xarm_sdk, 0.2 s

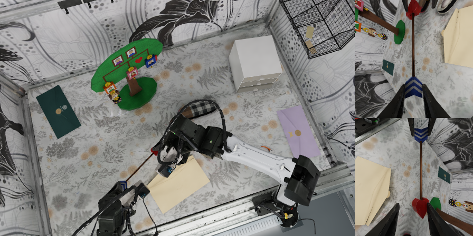R 277 75 181, 8 71 -70, 74 42 52, 53. L 205 232 188, 67 -19 -72, -73 -38 -57, 31. Camera 116 69 1112, 27 -9 -96, -31 -95 0
right.set_servo_cartesian([277.3, 74.7, 181.3, 143.3, -29.7, 140.0])
right.set_gripper_position(493)
left.set_servo_cartesian([204.5, 232.4, 187.7, -141.5, -23.2, -79.6])
left.set_gripper_position(290)

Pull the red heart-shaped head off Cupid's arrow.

right.set_servo_cartesian([287.1, 83.4, 187.8, 140.7, -28.5, 139.8])
right.set_gripper_position(482)
left.set_servo_cartesian([205.2, 231.3, 190.7, -141.0, -23.5, -80.0])
left.set_gripper_position(0)
